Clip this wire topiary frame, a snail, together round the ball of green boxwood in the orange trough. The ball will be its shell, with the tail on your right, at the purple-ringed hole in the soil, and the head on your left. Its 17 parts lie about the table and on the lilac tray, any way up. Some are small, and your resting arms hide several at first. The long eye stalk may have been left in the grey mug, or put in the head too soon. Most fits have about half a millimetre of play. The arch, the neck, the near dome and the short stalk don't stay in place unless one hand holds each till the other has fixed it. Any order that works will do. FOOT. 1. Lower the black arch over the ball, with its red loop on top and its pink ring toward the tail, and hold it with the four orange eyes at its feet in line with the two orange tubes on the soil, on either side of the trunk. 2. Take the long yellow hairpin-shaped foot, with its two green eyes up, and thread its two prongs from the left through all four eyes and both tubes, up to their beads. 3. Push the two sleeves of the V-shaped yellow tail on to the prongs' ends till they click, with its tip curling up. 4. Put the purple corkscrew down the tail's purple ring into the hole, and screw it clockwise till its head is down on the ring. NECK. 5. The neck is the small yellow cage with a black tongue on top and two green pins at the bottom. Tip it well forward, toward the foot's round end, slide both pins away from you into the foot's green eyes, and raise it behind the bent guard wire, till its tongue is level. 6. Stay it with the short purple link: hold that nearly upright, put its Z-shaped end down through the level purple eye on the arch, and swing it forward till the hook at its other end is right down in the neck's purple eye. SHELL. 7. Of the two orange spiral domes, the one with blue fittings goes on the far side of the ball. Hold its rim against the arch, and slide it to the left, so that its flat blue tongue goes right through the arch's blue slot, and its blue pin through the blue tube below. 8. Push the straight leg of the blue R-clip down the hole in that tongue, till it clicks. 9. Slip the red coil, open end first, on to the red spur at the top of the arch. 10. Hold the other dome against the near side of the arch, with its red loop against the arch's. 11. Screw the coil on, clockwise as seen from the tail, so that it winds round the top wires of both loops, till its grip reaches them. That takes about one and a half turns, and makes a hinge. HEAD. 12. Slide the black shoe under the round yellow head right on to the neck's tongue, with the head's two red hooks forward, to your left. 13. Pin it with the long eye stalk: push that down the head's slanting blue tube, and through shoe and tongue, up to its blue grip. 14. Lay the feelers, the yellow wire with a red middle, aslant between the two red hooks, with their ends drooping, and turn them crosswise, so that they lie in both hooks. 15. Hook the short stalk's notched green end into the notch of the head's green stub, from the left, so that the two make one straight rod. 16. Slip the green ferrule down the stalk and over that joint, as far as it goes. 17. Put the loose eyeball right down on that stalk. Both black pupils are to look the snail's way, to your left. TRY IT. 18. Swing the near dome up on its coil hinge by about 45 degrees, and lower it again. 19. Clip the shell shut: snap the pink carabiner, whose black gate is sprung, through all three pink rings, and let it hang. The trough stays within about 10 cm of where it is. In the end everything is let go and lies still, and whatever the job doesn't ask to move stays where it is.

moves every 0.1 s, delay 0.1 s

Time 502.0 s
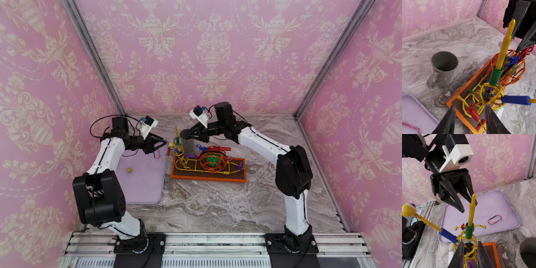C551 R484655380404529500508528596017 L459666379580546539556469423036

L442555499465468520506
L443554496465465519506
L443552492466463518507
L442551489467462517500
L440548483469460518506
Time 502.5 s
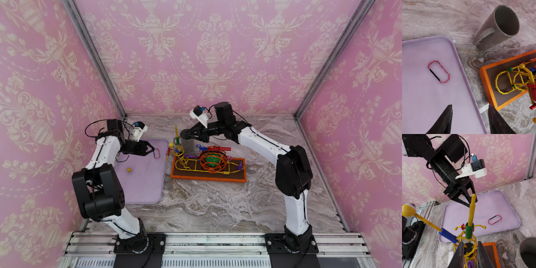C551 R484655380404529500508528596017 L438684380547579540588464468044

L439547479470460518500
L439543473471459519500
L439541470472459520500
L446535470476463519500
L453529471479467517500
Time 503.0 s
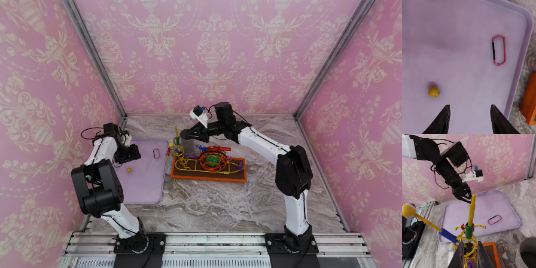C551 R484655380404529500508528596017 L417697374512595528596481522049

L468520478485478512500
L480515484489486508500
L489512488491493505500
L493511489492496503500
L494511490493497503500
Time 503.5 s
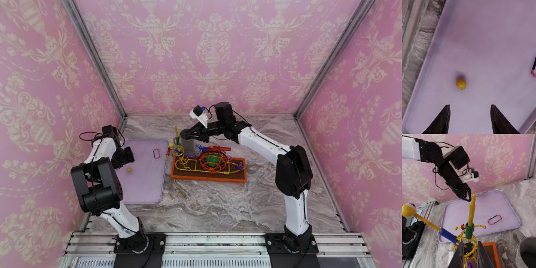C551 R484655380404529500508528596017 L409700370497598520590494543049

L495511491493498502500
L496509492494498502500
L498506494496499501500
L499502497
hold
